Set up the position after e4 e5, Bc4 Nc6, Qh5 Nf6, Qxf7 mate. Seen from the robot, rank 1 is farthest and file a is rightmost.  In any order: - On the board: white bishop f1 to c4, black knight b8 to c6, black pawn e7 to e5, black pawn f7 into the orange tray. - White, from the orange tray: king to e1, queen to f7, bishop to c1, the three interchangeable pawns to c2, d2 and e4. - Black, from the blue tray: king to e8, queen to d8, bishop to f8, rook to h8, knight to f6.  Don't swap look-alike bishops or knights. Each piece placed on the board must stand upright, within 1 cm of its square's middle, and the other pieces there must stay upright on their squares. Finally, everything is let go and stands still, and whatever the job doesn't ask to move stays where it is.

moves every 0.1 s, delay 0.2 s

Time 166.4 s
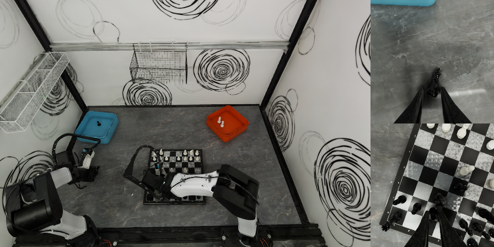C550 R474716333486590542594499534016 L383723357505588548600499490033

R499498500500500500495
R499498500500500501495
R499498500500500500495
R499498500500500501495
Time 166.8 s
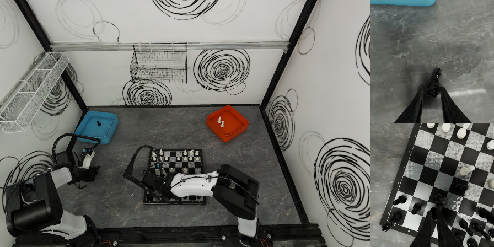C550 R474716333486590542594499534009 L383723357505588548600499490033

R499498500500500501495
R499491500500500500507 L501492500
R499483500 L501485500
R499473500 L501474500
R498463501 L499464501
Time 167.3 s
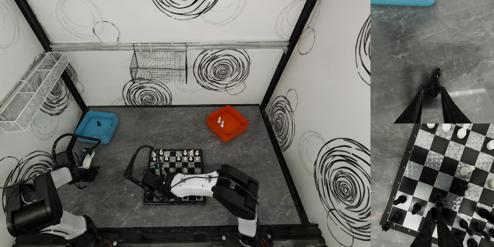C550 R474716333486590542594499534008 L383723357505588547599499490033

R504457508501501501500 L499462504498501501495
R512457513500503500500 L501468503493502501495
R517464514499503499500 L502479499490502500494
R524473521499504498500 L503489496486503501500
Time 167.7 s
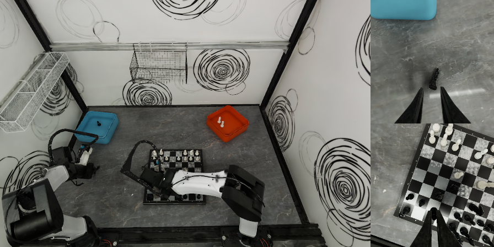C550 R473706334484589543594500534008 L382714358505588548599500489030

R529480525499504497500 L503497493482504501500
R532483529499505497500 L503500494480505502500
R523486521499503498500 L501499493485503502500
R521489521499503499500 L501498493486503503500
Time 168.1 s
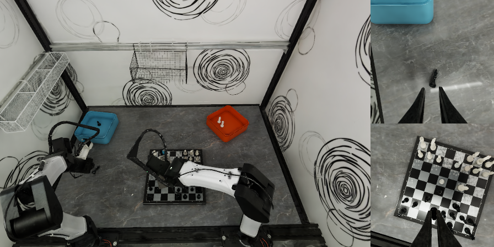C550 R480699341487589544596500528008 L383710360506592538599500485026

R523491524499503500500 L501498492484504503500
R527493530499504500500 L501497496482505504500
R522493524 L500496496486503503500
R521495523500502500500 L500497493485503503500
